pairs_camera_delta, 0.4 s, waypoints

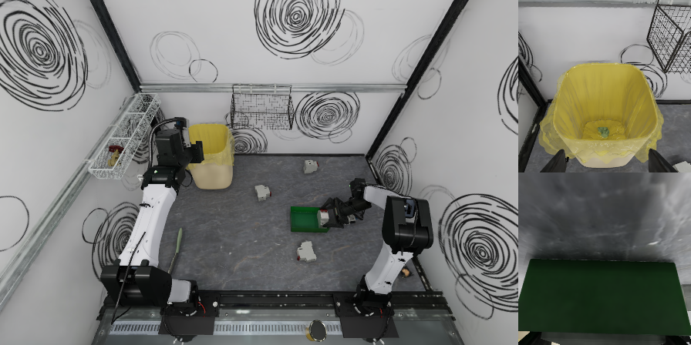R 286 195 929, -69 45 57, -3 77 -64, 73. L -238 -99 756, 1 -47 88, 100 1 -1, 59. Camera 888, 0 -65 -76

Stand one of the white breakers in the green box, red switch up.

R: position x=-1 y=+3 z=+3 rotation rx=+0.1 ry=+0.2 rz=-0.2 grip=-42 | L: position x=+0 y=+0 z=+0 rotation rx=+0.1 ry=+0.0 rz=+0.0 grip=-1
